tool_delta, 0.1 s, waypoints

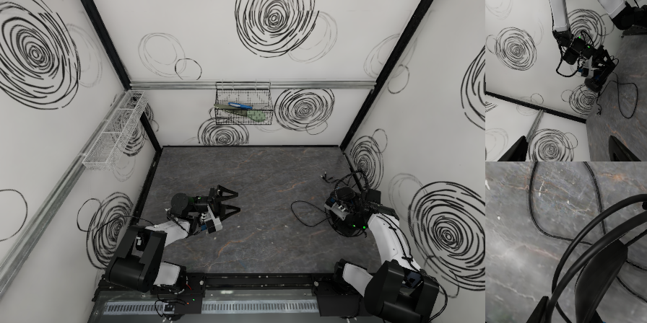R 387 802 335, -21 93 29, 76 -3 65, 29. L -26 638 346, 100 -9 -2, 8 97 -25, 74. Camera 899, 0 76 65, 100 0 0

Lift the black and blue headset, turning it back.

R598496476520532531471 L497505499503498447501
